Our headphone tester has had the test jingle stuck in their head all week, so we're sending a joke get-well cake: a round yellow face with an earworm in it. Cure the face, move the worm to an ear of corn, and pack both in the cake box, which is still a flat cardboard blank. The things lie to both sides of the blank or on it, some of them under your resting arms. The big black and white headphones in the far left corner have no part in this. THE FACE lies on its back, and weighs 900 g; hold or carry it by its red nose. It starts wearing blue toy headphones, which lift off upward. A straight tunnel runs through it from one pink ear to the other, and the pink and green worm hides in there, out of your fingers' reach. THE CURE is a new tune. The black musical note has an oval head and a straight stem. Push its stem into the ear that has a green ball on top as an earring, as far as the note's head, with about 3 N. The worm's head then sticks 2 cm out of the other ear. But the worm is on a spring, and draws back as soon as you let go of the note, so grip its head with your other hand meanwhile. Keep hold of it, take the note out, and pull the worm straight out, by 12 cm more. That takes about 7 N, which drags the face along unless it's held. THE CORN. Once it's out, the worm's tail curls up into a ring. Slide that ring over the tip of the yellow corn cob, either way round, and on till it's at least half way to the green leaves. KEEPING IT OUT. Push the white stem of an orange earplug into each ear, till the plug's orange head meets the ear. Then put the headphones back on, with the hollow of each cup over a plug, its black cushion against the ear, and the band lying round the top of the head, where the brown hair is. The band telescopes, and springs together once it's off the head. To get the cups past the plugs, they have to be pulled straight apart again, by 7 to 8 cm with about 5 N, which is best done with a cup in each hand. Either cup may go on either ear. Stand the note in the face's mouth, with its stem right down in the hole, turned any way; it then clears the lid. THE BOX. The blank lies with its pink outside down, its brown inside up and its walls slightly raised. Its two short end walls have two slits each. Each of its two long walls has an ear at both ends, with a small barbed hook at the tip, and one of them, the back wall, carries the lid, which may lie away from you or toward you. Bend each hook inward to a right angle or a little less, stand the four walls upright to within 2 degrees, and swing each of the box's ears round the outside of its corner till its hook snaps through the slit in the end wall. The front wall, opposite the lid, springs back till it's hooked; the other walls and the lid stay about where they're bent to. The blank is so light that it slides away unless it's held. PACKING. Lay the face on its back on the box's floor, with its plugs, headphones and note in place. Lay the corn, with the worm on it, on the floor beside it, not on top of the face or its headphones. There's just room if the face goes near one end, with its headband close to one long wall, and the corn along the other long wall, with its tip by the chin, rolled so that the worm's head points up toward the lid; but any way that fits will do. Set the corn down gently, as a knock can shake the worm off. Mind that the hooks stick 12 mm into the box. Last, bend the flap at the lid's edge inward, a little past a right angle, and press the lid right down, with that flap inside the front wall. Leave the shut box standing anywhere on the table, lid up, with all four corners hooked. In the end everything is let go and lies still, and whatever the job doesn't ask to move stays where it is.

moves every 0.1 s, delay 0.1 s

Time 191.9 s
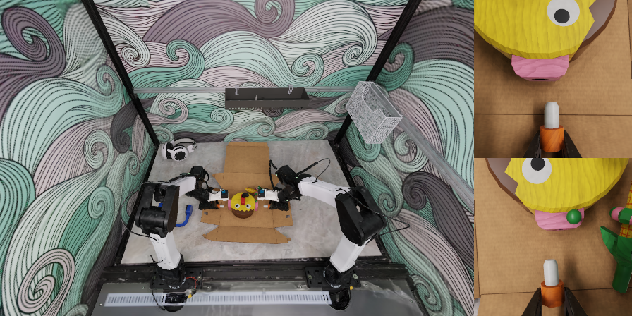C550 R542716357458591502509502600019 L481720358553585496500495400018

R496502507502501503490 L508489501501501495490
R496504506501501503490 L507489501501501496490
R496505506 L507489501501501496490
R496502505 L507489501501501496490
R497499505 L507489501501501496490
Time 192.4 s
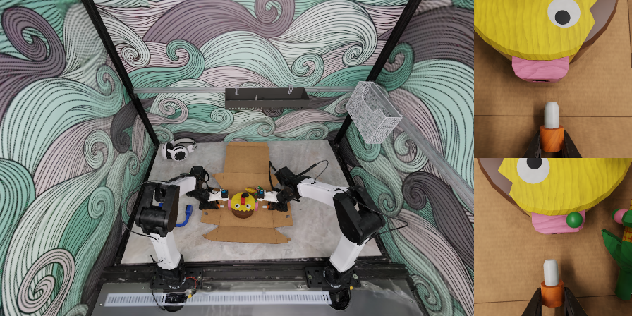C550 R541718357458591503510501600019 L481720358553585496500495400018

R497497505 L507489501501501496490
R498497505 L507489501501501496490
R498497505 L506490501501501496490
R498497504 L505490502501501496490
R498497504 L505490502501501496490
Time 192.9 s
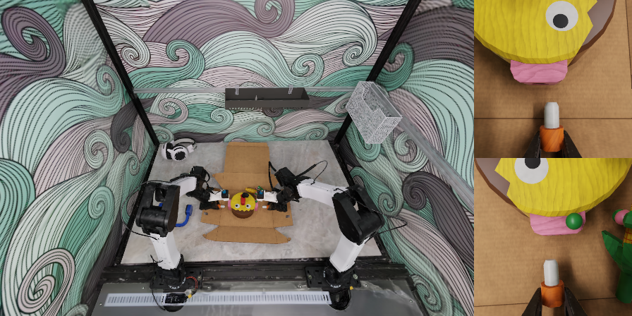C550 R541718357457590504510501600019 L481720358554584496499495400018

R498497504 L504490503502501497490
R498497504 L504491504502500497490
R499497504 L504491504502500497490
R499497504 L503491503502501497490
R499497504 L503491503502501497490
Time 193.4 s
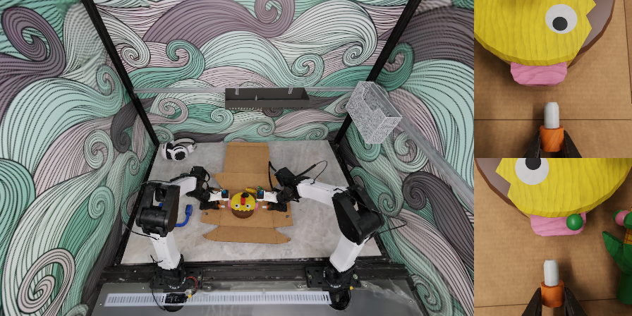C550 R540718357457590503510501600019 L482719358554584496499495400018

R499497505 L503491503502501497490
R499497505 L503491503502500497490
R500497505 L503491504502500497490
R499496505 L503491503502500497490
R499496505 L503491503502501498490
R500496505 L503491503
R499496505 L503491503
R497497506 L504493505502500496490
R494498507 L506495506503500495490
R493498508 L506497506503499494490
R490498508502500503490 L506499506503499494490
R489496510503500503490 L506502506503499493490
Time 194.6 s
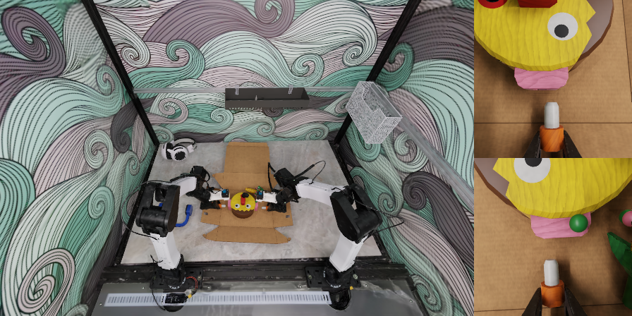C550 R540720357457590502510503599019 L483719359557582496499496400018

R488495512503500504490 L505504504502498494490
R491494510503500503490 L504505502500498495490
R493493510502500503490 L502504501500499496490
R494491510503500502490 L501503501499499497490
R494491509503500502490 L501503500
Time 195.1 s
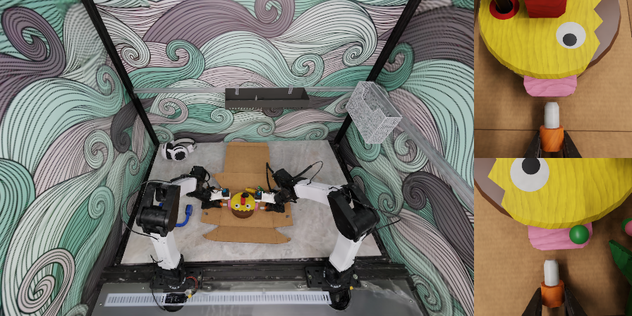C550 R538721357456590502510502599019 L485719360560580499500499400018

R495492509502500502490 L501503499
R495492509502501502490 L501503499
R496492509502501502490 L500502500
R496492509503500502490 L500502500
R496492509503500502490 L500503500
R496492509503500502490 L500503499
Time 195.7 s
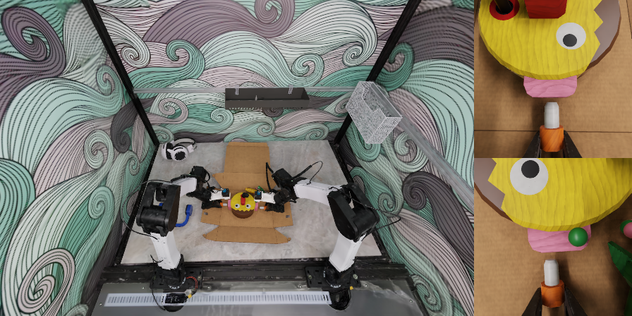C550 R538721358456590502510502599019 L485719360560580499499499400018

R496492509502500502490 L500502500
R496492508 L500502500
R496492508 L500502499
R496493508 L500502499
R496493508 L500502500
R496492508 L501502499
R496493508 L500502500
R496492508 L500502500
R496492508 L500502500
R495492508502500502490 L501503500
R495492508502500502490 L501504501500499497490
R495492508502500502490 L501504501
R495492508502500502490 L500503500
R495492508502500502490 L500503499
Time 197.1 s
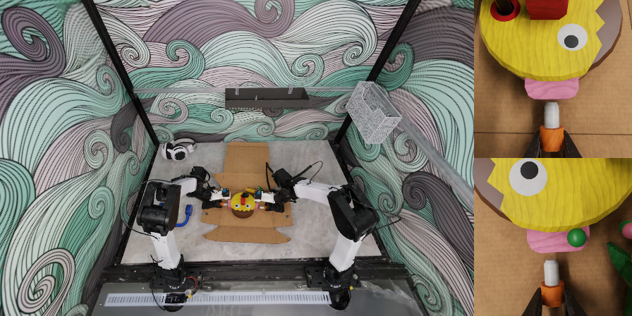C550 R537721358456590503510502599019 L485719360561579499499499400018

R496493507 L500503499
R498496504 L500503499
L500503499
L500502499
L499502499
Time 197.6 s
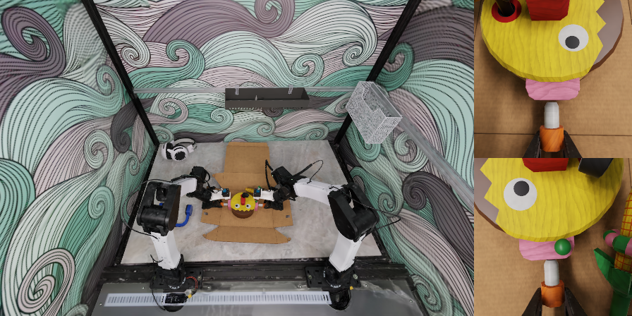C550 R536719360454589505510500599019 L485719361561579499499500400018

L499502499
L499502499
L499502499
L499502499
L499502499
L499502499
hold
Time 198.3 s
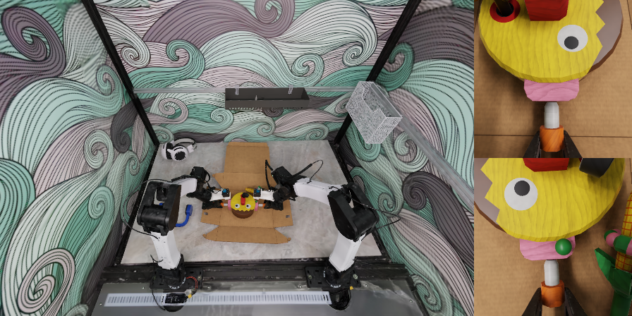C550 R536719360454589504510501599019 L486720360562578499499499400018

hold
hold
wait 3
R498500500 L502499500
R496500500500499499490 L504499500
R493501501 L506499500
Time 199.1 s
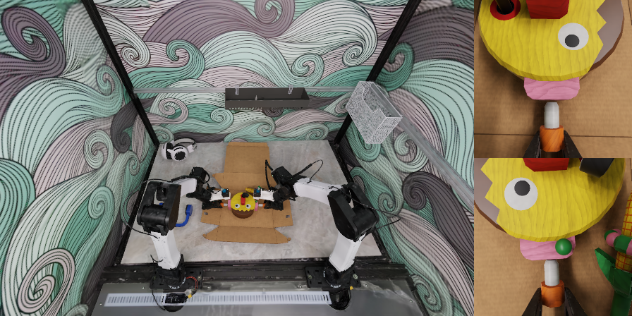C550 R536719360454589504510501599019 L485720360562578499500499400018

R491501500 L509498500
R490501498 L510498500
R487500498 L513498500
R491500500 L511499500
R491499502 L510499501
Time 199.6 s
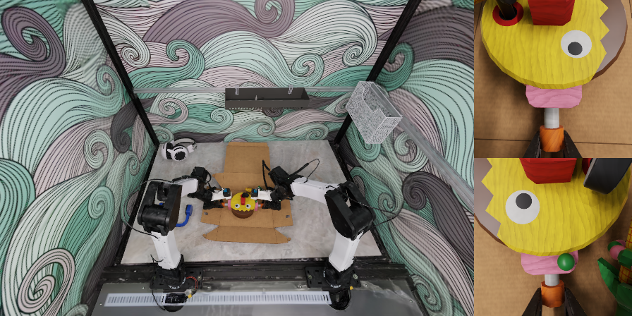C550 R533719360455589503509502600019 L487720360562578499502498400018

R491499501 L512499501
R491499501 L512499501
R491499502 L515499501
R490499502 L517499501503502500490
R491499502 L517499501503503500490
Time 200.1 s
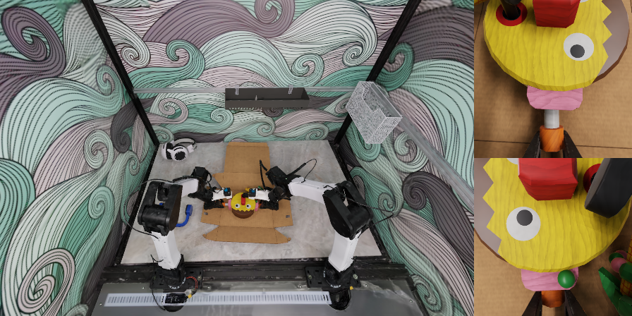C550 R531719360455589502509502600019 L488720360563578499504496400018

R492499502 L514499501503503500490
R492499502 L506500501
R492499502 L503500501
R492499502 L503500501
R492499502 L503499501
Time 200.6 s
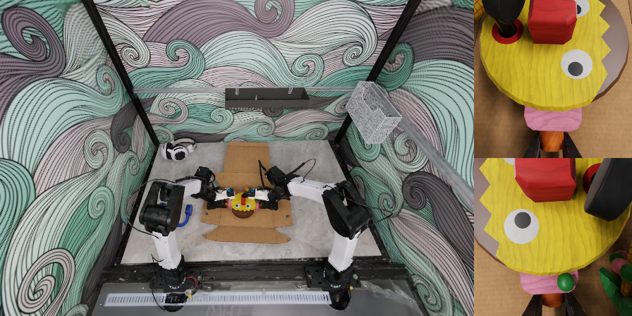C550 R531719360456590502510503599019 L491719360563577499502498400018

R493499502 L503499501
R493499502 L503499501
R493499502 L503499501
R493499502 L503500501
R493499502 L503500501
R493499502 L502499501
R493499502 L502499501
R493499502 L503500501
R493499502 L502500501
R493499502 L502499501
R493498502 L503499501
R493499502 L503499501
R495499502502499501518 L500500501501501501519
R498499502502499501518 L497499501501501501519
R498498502502499501516 L498499501501501501517
R503499502 L498499501
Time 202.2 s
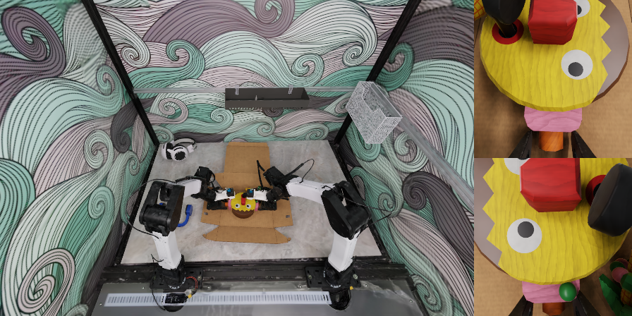C550 R529719360456590503509501600035 L491719360563577499502498400036

R504499502 L498499500
R504499502 L497498501
R509490501 L491491500
R515482501 L485484500
R519471500 L481473501
R521461499 L479461503
R524450499 L479451502503500500500
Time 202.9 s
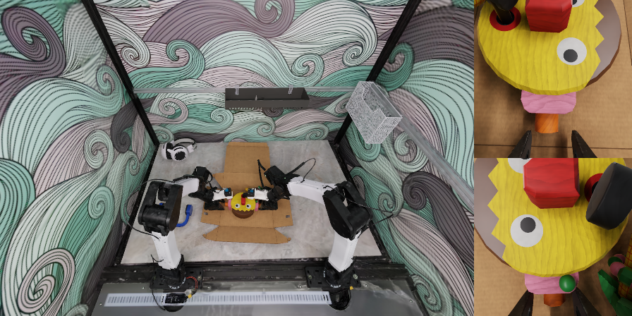C550 R531717360456590503509501600036 L487718360562578497502495400036

R527446496 L478447499503498500500
R537457492 L476456495500494502500
R547468489498499499500 L475467491498491503500
R548480487496498498500 L476477490497490503500
R549485487497498498500 L473483491496487505500
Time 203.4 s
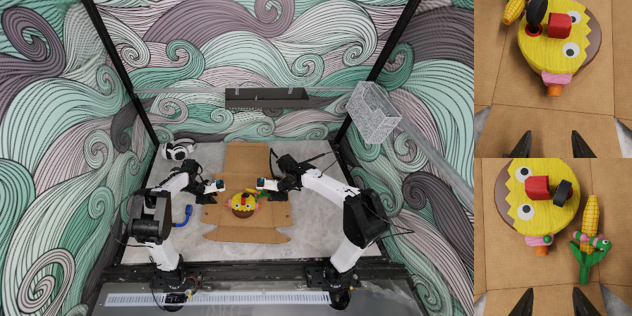C550 R540700363454589507511498599036 L479704361562578503509496400036

R548487486497497499500 L470487491495484506500
R544486487498497500500 L471490491495484507500
R545485486498496500500 L466493489494482508500
R545486485498496500500 L462494488493479509500
R533487486499496500500 L469495489495484508500
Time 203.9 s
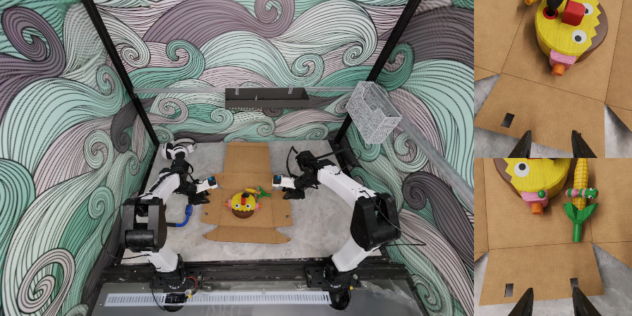C550 R557697363455589505512500599036 L470700360558581510528492404036

R531486487499496500500 L468495489495482509500
R531485487499496500500 L466496489494481509500
R536485487499496500500 L458497487493477510500
R540486487 L455497487492475510500
R527489485498497500500 L456498486492475510500
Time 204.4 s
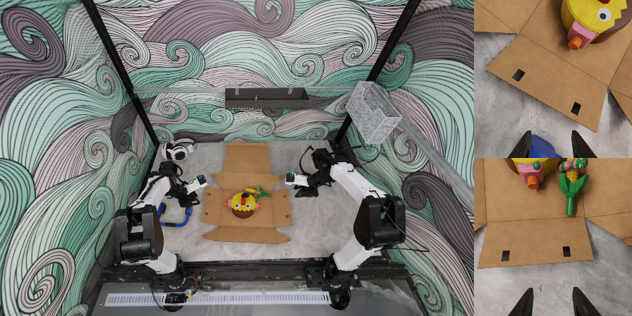C550 R570694364455589506511498599036 L457700358549585517551488415036

R513492484497497501500 L457499486492475510500
R504495483497497501500 L458499485492476511500
R502495485497498501500 L458499485492476511500
R502495486497498501500 L459498485492477510500
R502495486497499501500 L459499485492477510500
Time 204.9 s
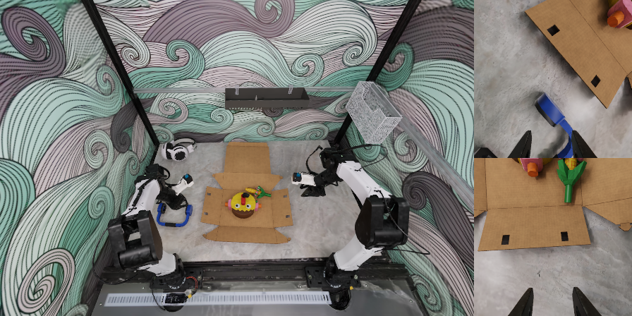C550 R575693364456589506510498599036 L442700355536591522575486435036

R503495486497499501500 L461499486492478510500
R503495487497499501500 L462499487493479510500
R503495487497499501500 L464499488493480510500
R503495487497499501500 L464499488494480510500
R503495487 L466500489494482510500
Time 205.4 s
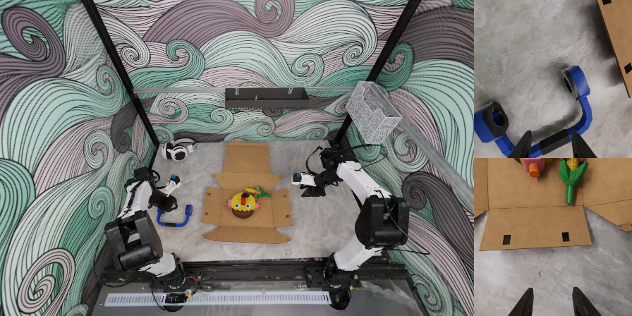C550 R575693363455589506509498600036 L430702352524595521590487459036

R503495487 L466501490494482509500
R503495487 L467503491494483509500
R503495488 L468504491494483509500
R502495489 L475503494496488508500
R502496492 L476502495497489508500
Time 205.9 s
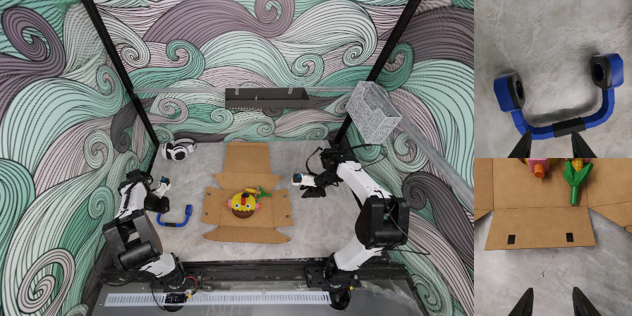C550 R575692362455589504508500600036 L420704348515597518597490478036

R502497494 L476502496497490508500
R502497495 L476504495496490507500
R502497496 L480503496497492507500
R502497496 L482501496497493507500
R502497496 L482500497498494507500
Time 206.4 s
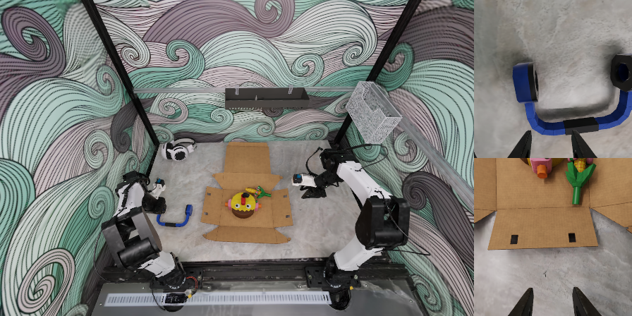C550 R575692361455589503508500600036 L415705347510598516599492489036

R502497496 L481501496497493506500
R502497496 L480501496497493506500
R502498496 L480501496497493507500
R501498497 L483498497498494507500
R500500498 L485497498499496506500
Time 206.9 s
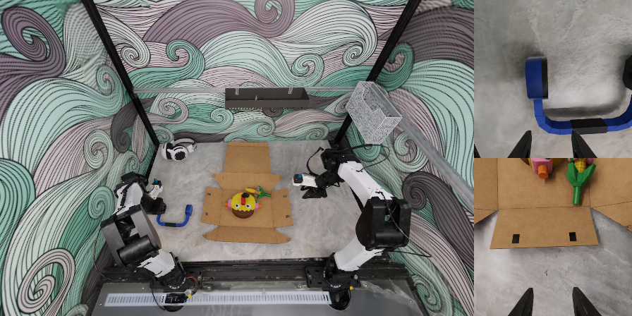C550 R575691360455589504508500600036 L412707346507599514600493495036

R500501498 L487497498499497506500
L488497499499498505500
L489497499499498505500
L489497499499498505500
L489496499499498505500
L489496499499498505500
L489496499499499505500
L489496499499499505500
L489496499500499505500
L489496499500499505500
L489496499500499505500
L490496498499499505500
L490496498499499505500
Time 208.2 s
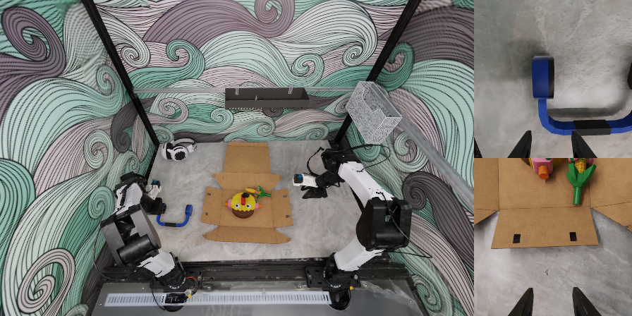C550 R575691360455589503508500600036 L411707346506599514600494497036

L491496499499499505500
L492496499500499504500
L493496499500499504500
L493496500500499504500
L493496500500499504500
L493496500500499504500
L493495500500499504500
L493496499500499504500
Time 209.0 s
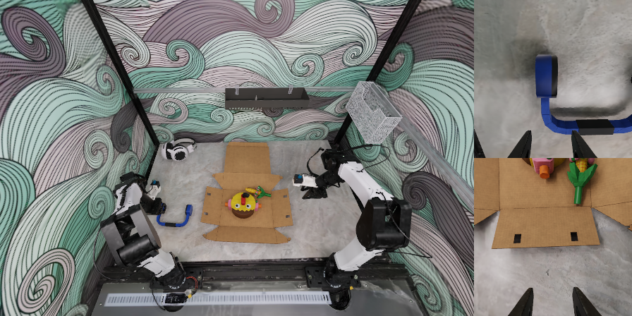C550 R575691360454589503508501600036 L411707346505599514600496498036

L494496500500500503500
L495495500
L495495500
L495495500
L495495500
L495496500
L496496500
L497497500
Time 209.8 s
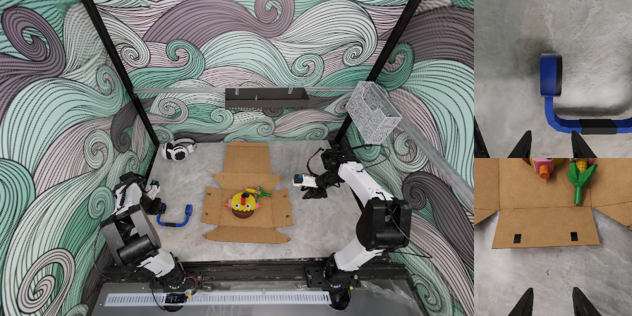C550 R575691360454589503508501600036 L410707346503599513600497498036

L498497500
L498497500
L498497500
L499497500
L499498500
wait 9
L500510501
L500519502500501500500
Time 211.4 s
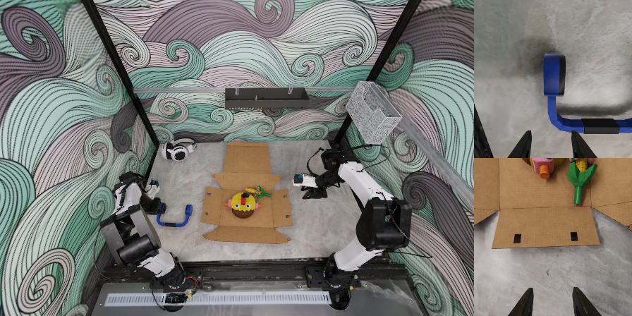C550 R575691360454589503508501600036 L409707346502599513600498498036

L501525503
L502530501499502500500
L502530502
L502528502
L501524502
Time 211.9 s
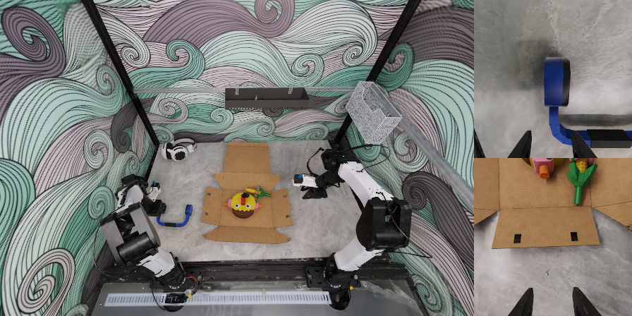C550 R575691360454589503508501600036 L408712347501599514600499497036

L502521501
L503520501
L504521500
L504522499
L504521498
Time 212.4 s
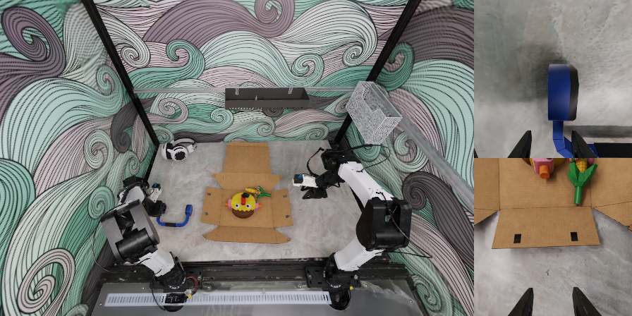C550 R575691360454589503508501600036 L408715348500599516600500497036

L504518498
L504515498
L505514497
L505514496498501498500
L505512497498501498500
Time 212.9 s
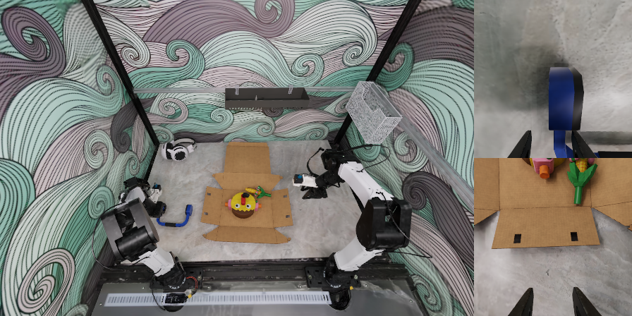C550 R575691360454589503508501600036 L407718348500599515600500497036

L504508499
L504507499
L504507498
L504507498
L504507498
L504507498
L504507498
L504507498
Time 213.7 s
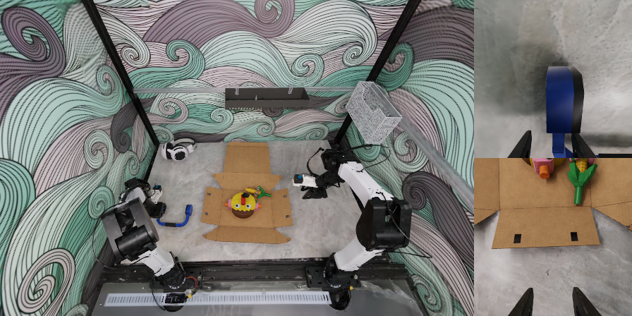C550 R575691360454589503508501600036 L408719348501599515600500497036

L504505499
L502502500
L502501501
L502501501
L502501501
L502501501
L503501501
L502501500
L502500501
L502500500
L502500500
L502500500
R500500500490520500500 L503501501
R500500500480539501500 L504501501
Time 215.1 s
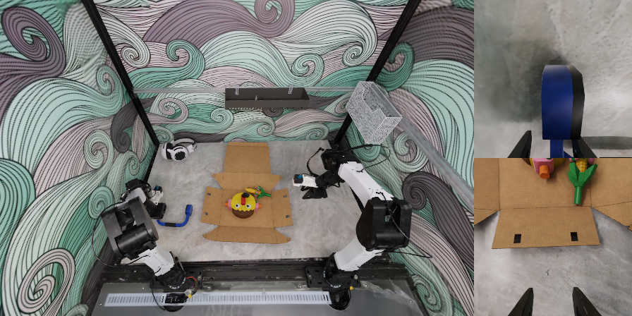C550 R575691360454589503509501600036 L408720347501599514600499497036

R500500500471555502500 L504501501500500499464
R500500500467563502500 L503501501500500499464
R500500500465567503500 L502501501500499499485
R500500501464570503500 L502501500500499499491
R500500501463571503500 L502501500500499499491
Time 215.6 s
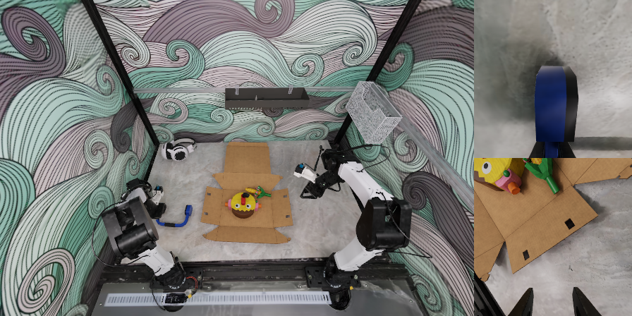C550 R576692359455589503565531570036 L409720347501599514600499496010

R500500501463571503500 L502501500500499499491
R486498497475553498500 L502500500
R471497494486535493500 L502500500
R461496491496520489500 L502500500
R471496497501512490500 L502500500
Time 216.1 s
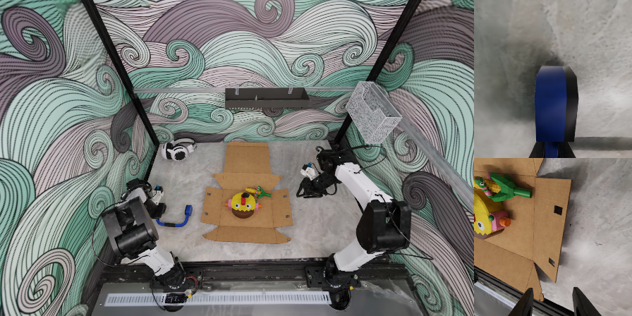C550 R571692354457590500590543505036 L409720347501599514600499496010

R475497501504511488521 L502493500
R474499503505510487521 L502486500
R469499502506508486511 L502482500
R465495501507507486517 L503470501
R466492504509509486517 L502459504
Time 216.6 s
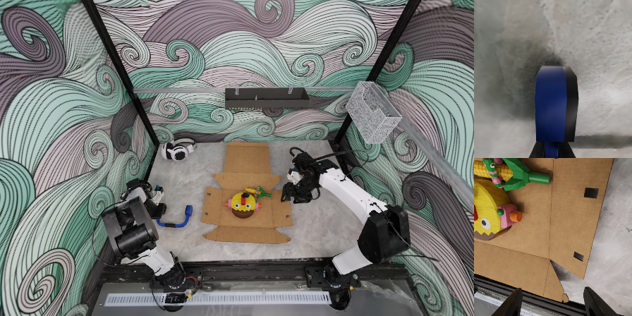C550 R557691348470595501595530501060 L409720346503599512600498497010

R475491510509509489509 L501461505503500501491
R478493510508509490500 L510458503503500501491
R480498510506508489500 L520459500
R480499509506507490500 L524459499
R477497506506505490500 L526458500
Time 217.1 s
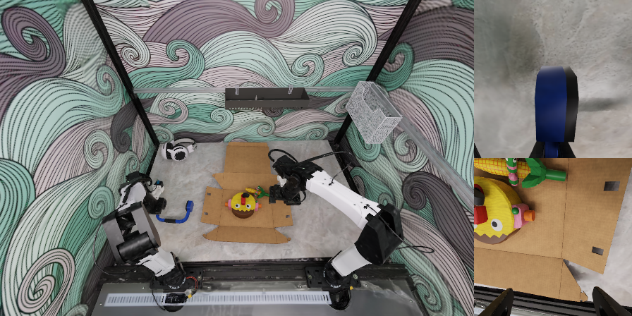C550 R546689345481598506598519498073 L413709348503599512600498495010

R480497506506506491500 L529459499501497501491
R479496507507506491500 L532460498501497501491
R486498508506505493500 L536465498501496501491
R493499510505505494500 L537471497501495501491
R498499511505504496500 L537476496501495502491
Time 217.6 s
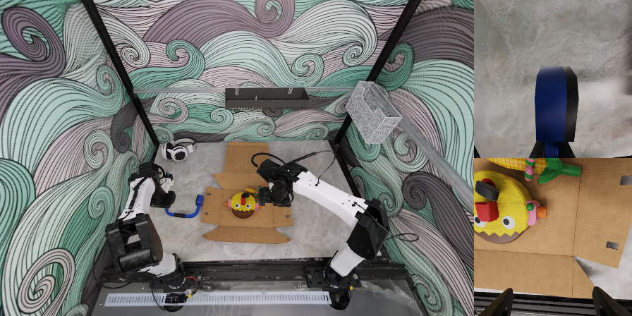C550 R539688343489599508599511497073 L427698349503599513600498493010

R498498512505503497500 L538481498501494502491
R497498512505502497500 L537483500502493502491
R496498512505502498500 L538485501503493502491
R496499512505502498500 L524485502504493502491
R496499512505502498500 L524486503504493502491
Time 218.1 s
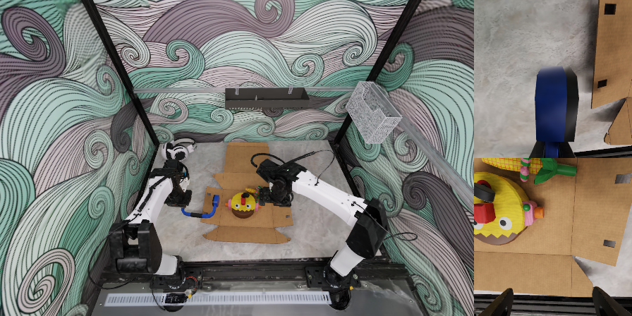C550 R539688343491599508599509495073 L445696348503600509600498492010

R496499512505502498500 L527486504505493502491
R496499512505502498500 L535486505505494502491
R496499512505502498500 L541487505504495501491
R496499512505501498500 L539488507504494501491
R496499510505501498500 L538491507503493501491
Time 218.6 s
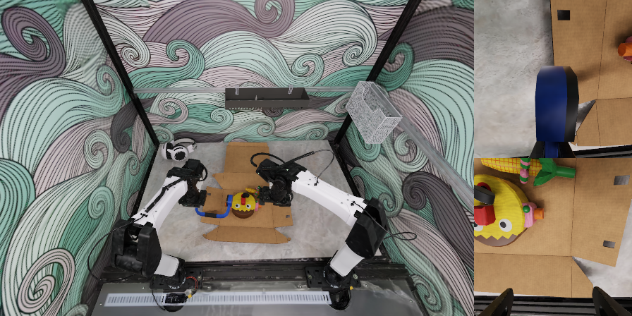C550 R539688344492599509599509494073 L461694348502599511600499493010

R496499506504500499500 L524492506503493501491
R496499505503500500500 L525494507503494501491
R496499505 L528495508504494502491
R496499505 L526495509504495502491
R496499505 L528498509504496501491
